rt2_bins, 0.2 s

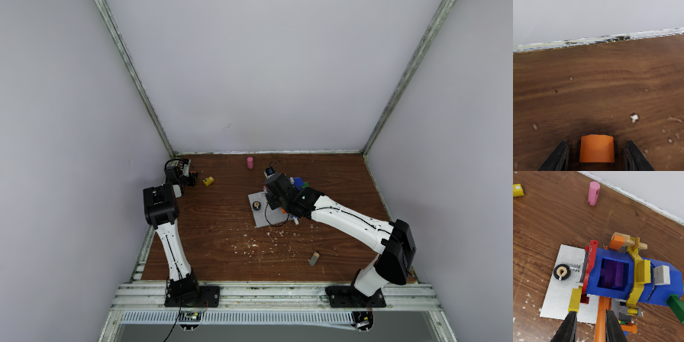R 331 -12 222, 71 17 -69, 38 -91 17, 26. L 594 429 20, 86 -16 -49, -19 -98 -1, 51. Camera -130 49 910, 64 2 -77, 0 -100 -2

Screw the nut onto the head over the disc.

0 128 128 128 128 128 128 185 128 128 128 128 128 128 117
